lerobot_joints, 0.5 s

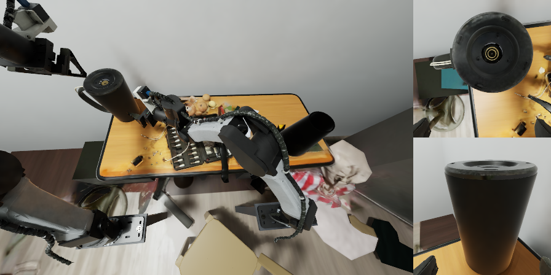R joints 48 141 92 47 -14 -1, 419 224 130, 48 88 -4, 88 -48 0, 93. L joints 11 110 131 -88 7 17, 408 356 289, 41 -5 -91, -13 -99 0, 93. Camera 55 4 562, 44 -7 -90, -8 -100 4
{"right_j1.pos": 48.2, "right_j2.pos": 141.1, "right_j3.pos": 92.2, "right_j4.pos": 46.6, "right_j5.pos": -13.6, "right_j6.pos": -0.7, "right_grip.pos": 100, "left_j1.pos": 11.0, "left_j2.pos": 109.9, "left_j3.pos": 130.7, "left_j4.pos": -87.6, "left_j5.pos": 7.4, "left_j6.pos": 17.0, "left_grip.pos": 99}

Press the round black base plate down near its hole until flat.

{"right_j1.pos": 48.3, "right_j2.pos": 141.0, "right_j3.pos": 91.8, "right_j4.pos": 46.3, "right_j5.pos": -13.3, "right_j6.pos": -0.3, "right_grip.pos": 100, "left_j1.pos": 10.9, "left_j2.pos": 110.1, "left_j3.pos": 130.6, "left_j4.pos": -87.6, "left_j5.pos": 7.3, "left_j6.pos": 16.9, "left_grip.pos": 100}
